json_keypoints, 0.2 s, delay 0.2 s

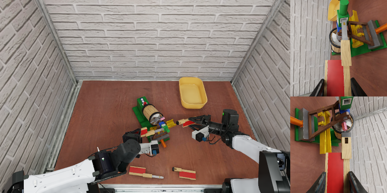R 311 -168 153, 45 83 -32, 46 9 89, 39. L 216 95 206, 84 -34 -41, -46 -9 -88, 40. Camera -131 70 901, 63 0 -77, 0 -100 0
{"right": {"points": [257.0, -267.5, 190.7, 298.0, -170.2, 126.4, 325.0, -165.0, 178.8]}, "left": {"points": [114.8, 135.7, 255.7, 202.4, 92.0, 180.2, 230.0, 97.2, 232.7]}}

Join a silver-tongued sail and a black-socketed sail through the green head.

{"right": {"points": [256.8, -267.3, 190.5, 298.9, -169.8, 128.5, 323.6, -165.0, 176.4]}, "left": {"points": [120.6, 124.0, 259.3, 208.5, 78.7, 186.0, 233.8, 83.2, 233.7]}}
